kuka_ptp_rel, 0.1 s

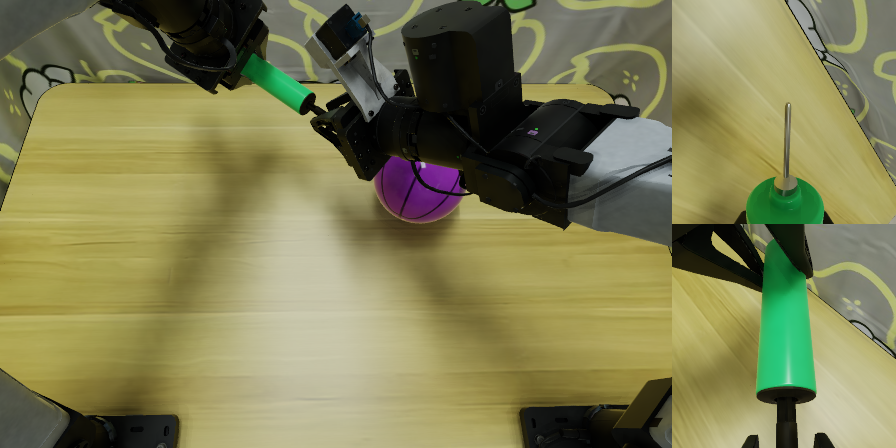R joints 41 94 63 -1 -9 -5, 348 27 181, 53 66 -53, 78 -63 -1, 28. L joints -23 108 100 -56 5 -75, 420 120 186, 38 -25 -89, 69 -56 45, 30. Camera 56 33 551, 39 -3 -92, -2 -100 3

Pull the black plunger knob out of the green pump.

R: PTP_REL {A1 0.01, A2 -0.09, A3 -0.24, A4 0.18, A5 0.02, A6 0.02}
R: GRIP(17.3)
L: PTP_REL {A1 -0.02, A2 -0.07, A3 -0.13, A4 0.16, A5 -0.07, A6 0.04}
L: GRIP(16.8)
